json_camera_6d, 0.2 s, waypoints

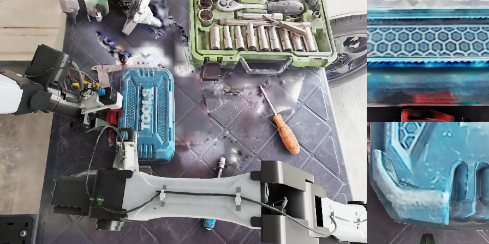R -117 116 665, -4 -11 99, 100 0 4, 0. L -178 -11 725, 68 26 69, 1 93 -37, 53. Camera 704, 5 -35 -94
{"right": {"position": [-0.117, 0.116, 0.665], "rotation": [0.004, -0.994, -0.108, 0.999, -0.001, 0.042], "gripper": 0.000}, "left": {"position": [-0.178, -0.011, 0.725], "rotation": [0.735, -0.255, -0.629, 0.009, 0.930, -0.368], "gripper": 0.053}}

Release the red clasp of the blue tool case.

{"right": {"position": [-0.115, 0.118, 0.667], "rotation": [0.001, -0.993, -0.115, 0.999, -0.004, 0.041], "gripper": 0.000}, "left": {"position": [-0.179, -0.014, 0.724], "rotation": [0.740, -0.257, -0.621, 0.014, 0.930, -0.368], "gripper": 0.053}}
